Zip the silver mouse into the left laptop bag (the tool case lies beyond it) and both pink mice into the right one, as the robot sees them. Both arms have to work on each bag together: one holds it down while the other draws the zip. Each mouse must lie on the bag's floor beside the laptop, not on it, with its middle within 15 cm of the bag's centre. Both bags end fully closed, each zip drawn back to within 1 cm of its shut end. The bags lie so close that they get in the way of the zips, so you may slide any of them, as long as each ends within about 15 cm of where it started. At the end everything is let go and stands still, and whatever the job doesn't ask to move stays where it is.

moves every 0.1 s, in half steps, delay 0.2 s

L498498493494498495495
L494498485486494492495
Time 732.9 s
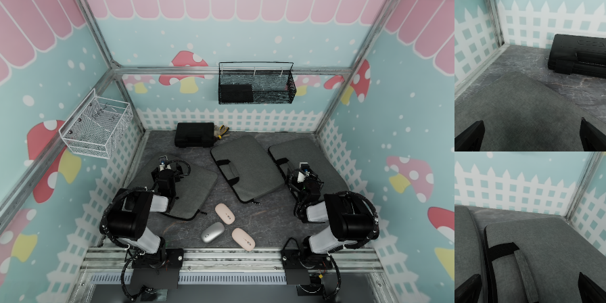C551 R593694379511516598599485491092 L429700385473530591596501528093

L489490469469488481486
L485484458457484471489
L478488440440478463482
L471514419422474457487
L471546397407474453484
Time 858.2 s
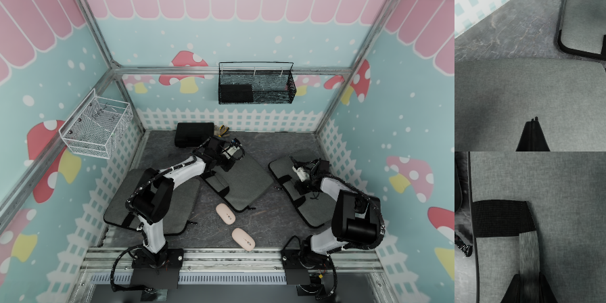C551 R595716367483589543593500537015 L513691389559566546561500421000

R505494481496506502490
R504496482494506501490
R505494486496506502490
R505496491
R505498494
R504500495
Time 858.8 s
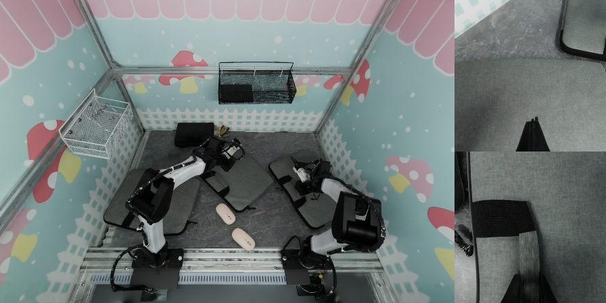C551 R595715366483589543593501536015 L513691389559566546561500421000

R504500498
hold
hold
hold
hold
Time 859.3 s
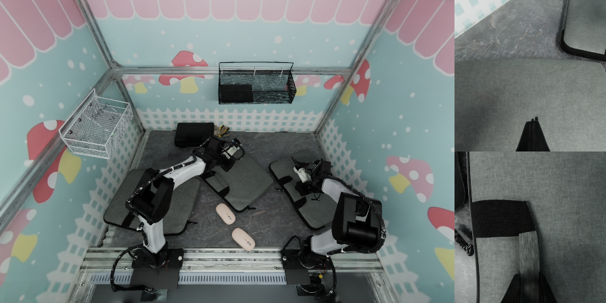C551 R595715365483589542594501535014 L513691389559566546561500421000

R503480502498500506506
R503462502495500514500
R508436506492500524500
R509416512493496532500
R509406517492494537500
R513404523495492536500
R519406525496494538500
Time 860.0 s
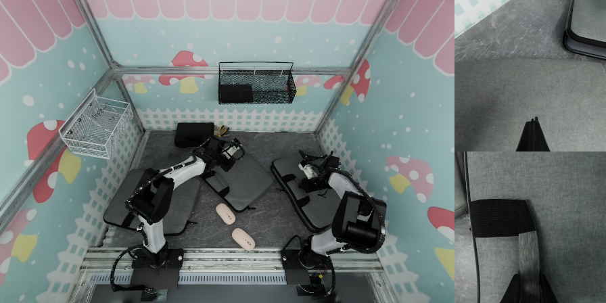C551 R597705364471589534593518531015 L513691389559566546561500421000

R522408527497492536500
R522416527500492533500
R522424527502492530500
R519436525504492524500
R516444525508492519500
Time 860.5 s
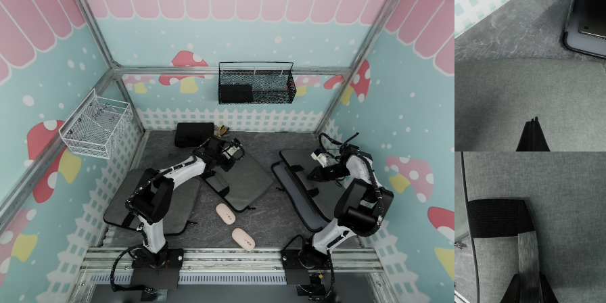C551 R603692366453584527588540526015 L513691389559566546561500421000

R510460523511492511500
R506470522514492505500
R503476522516494502500
R503476522517494501500
R502476524517494501530
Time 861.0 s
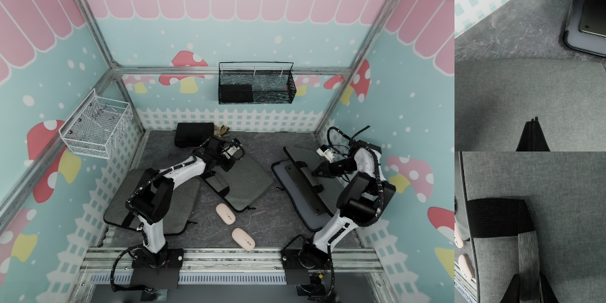C551 R605687367446581522583549525016 L513691389559566546561500421000

R502476524519494502530
R502480524517496501518
R492494517512496504500
R489498514509496505500
R491500511506498505500
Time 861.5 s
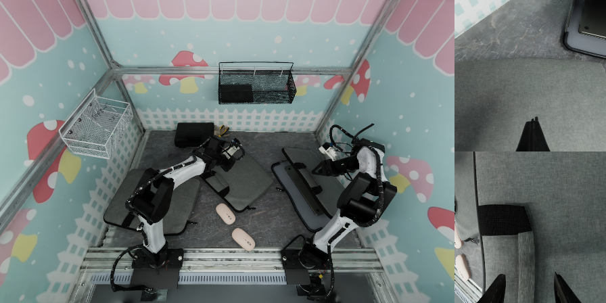C551 R607684368446580525584547528045 L513691389559566546561500421000

R494502508
R496504505
R507492498
R519480489
R490472467495494486500
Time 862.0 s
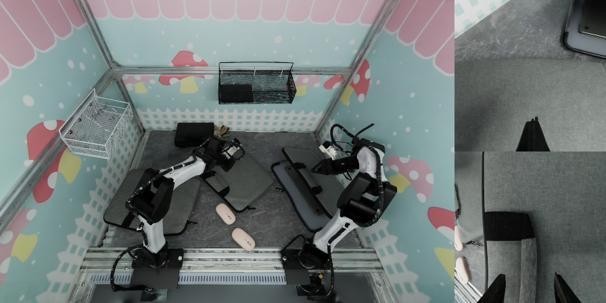C551 R606683369445578528583547530045 L513691389559566546561500421000

R462468448492486471500
R413480422488478450500
R383486409486472436500
R377500404485474428500
R392512414488482425500
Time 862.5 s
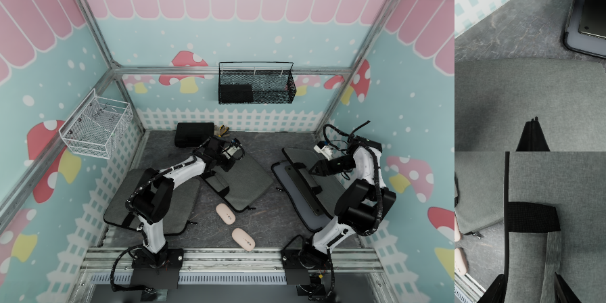C551 R597678363452585522584537540045 L513691389559566546561500421000

R410528417488490430505
R420536420492496438505
R426542419497502452508
R426546419500504464506
R423548420502506474510
